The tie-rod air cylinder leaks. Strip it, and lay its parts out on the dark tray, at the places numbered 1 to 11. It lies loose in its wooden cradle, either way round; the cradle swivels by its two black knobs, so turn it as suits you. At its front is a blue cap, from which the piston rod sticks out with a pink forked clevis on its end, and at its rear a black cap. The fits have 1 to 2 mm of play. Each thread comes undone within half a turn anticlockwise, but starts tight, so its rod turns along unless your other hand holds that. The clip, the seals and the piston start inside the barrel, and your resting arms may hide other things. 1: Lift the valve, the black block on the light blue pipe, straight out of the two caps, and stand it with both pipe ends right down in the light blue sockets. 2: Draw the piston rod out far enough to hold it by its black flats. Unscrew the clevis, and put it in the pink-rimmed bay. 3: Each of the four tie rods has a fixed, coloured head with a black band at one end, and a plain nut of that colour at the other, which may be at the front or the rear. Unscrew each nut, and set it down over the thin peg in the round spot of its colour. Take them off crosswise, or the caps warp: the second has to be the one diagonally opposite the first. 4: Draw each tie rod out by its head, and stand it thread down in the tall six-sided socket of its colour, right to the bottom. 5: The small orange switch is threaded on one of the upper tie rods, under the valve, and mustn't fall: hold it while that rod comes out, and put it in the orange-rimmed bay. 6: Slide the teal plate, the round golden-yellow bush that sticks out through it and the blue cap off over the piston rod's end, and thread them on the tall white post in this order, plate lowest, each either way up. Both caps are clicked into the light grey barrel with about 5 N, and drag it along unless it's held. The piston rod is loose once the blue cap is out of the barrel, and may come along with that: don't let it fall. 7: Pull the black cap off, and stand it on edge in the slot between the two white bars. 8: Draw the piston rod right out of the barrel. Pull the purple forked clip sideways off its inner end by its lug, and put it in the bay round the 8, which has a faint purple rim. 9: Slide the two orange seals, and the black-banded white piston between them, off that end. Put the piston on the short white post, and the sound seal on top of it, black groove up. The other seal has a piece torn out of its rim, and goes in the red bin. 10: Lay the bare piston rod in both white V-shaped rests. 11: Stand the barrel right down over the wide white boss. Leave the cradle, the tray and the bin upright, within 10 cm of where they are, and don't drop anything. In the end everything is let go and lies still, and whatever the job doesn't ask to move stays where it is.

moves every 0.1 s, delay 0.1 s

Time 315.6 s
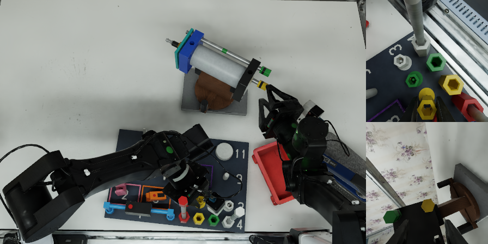C570 R555712351468525591481593468044 L516735287544581461433500425021

R500503500 L499509500
R500503500 L498510500
R501503500 L498512500
R501503500 L498514499
R501502500 L497515499
R500502500 L496517499
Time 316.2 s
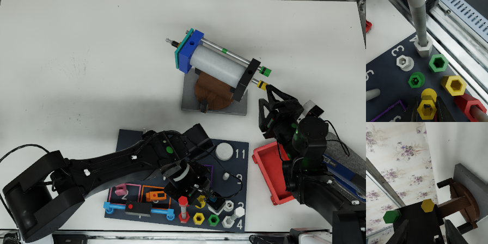C570 R555712350468525591480593468044 L516735288545581461433501425021

L495517498
L495516498
L495516498498500503490
L495516498498500503490
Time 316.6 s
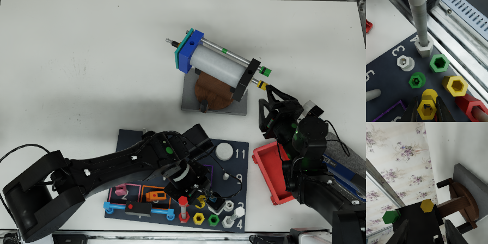C570 R555712350468525591481593468044 L516736288546580462433502425021

L495516498498500503490
L495513498498500502490
L497507499
hold
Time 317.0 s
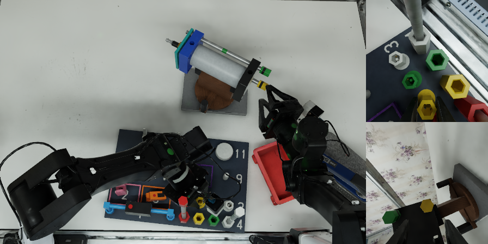C570 R555712350468525591481593468044 L515739287543581461433499425021

hold
hold
hold
hold
